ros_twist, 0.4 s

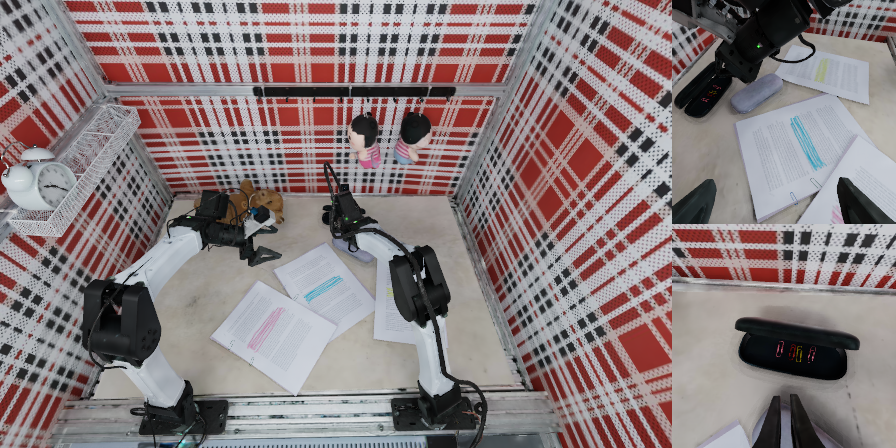R 555 -97 115, 76 6 -64, 8 -100 0, 9. L 386 102 207, 17 -84 -51, -98 -22 3, 88. Camera -112 -52 899, 63 -2 -78, -2 -100 1

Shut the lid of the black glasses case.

right_twist: {linear: {x: 0.143, y: -0.002, z: -0.011}, angular: {x: 0.01, y: -0.04, z: 0.00}}
right_gripper: {position: 0.009}
left_twist: {linear: {x: 0.000, y: 0.000, z: 0.000}, angular: {x: 0.00, y: 0.00, z: 0.00}}
left_gripper: {position: 0.088}
